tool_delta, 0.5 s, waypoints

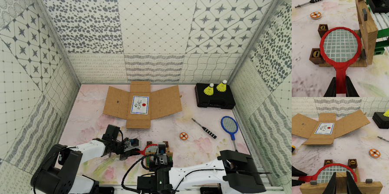R 62 739 275, 1 36 93, 100 0 0, 16. L -47 822 301, 83 55 1, 2 -2 -100, 16. Camera 882, 0 77 64, 100 0 0

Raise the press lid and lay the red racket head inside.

R500500500500500500498 L500497501502499501484
